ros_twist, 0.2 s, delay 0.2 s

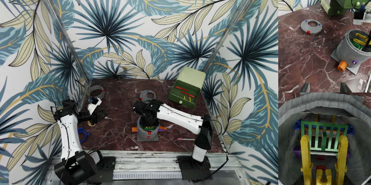R 194 -14 163, 7 -3 -100, 13 -99 4, 46. L 239 266 253, 45 -74 -50, -78 -60 19, 40. Camera -99 68 890, 61 -2 -79, -1 -100 2

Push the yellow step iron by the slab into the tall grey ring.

right_twist: {linear: {x: 0.011, y: 0.002, z: -0.018}, angular: {x: 0.01, y: 0.00, z: 0.01}}
right_gripper: {position: 0.001}
left_twist: {linear: {x: 0.000, y: 0.000, z: 0.000}, angular: {x: 0.00, y: 0.00, z: 0.00}}
left_gripper: {position: 0.040}
